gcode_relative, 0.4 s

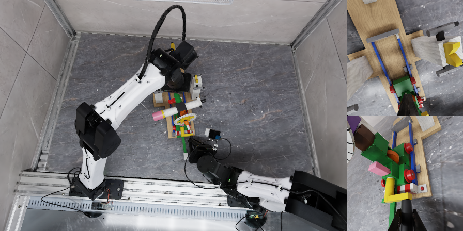R 199 -58 51, 75 46 -48, 14 -82 -56, 15. L 382 8 154, 22 -20 -96, -12 -98 17, 0. Camera 23 20 829, 34 1 -94, 6 -100 1

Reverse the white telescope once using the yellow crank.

T1 G91 G1 X0.0 Y0.0 Z0.0 A0.0 B0.0 C0.0 S12.5
T2 G91 G1 X-7.8 Y17.8 Z0.0 A-0.9 B3.2 C10.5 S0.0
